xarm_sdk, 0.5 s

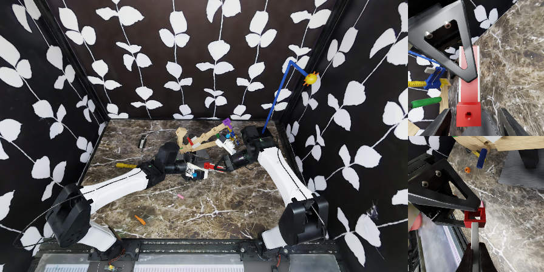R 267 -110 223, 1 78 -62, 55 -52 -65, 8. L 279 -57 206, 25 -88 -41, -71 13 -70, 57. Camera -118 -48 892, 64 -1 -77, 0 -100 1
right.set_servo_cartesian([266.5, -110.3, 222.8, -133.6, -26.0, 22.2])
right.set_gripper_position(69)
left.set_servo_cartesian([279.5, -57.3, 205.7, -120.6, -36.0, -144.9])
left.set_gripper_position(517)

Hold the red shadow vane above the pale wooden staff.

right.set_servo_cartesian([266.4, -110.1, 223.1, -133.5, -26.0, 22.1])
right.set_gripper_position(0)
left.set_servo_cartesian([283.7, -65.8, 208.3, -119.6, -36.2, -144.7])
left.set_gripper_position(523)
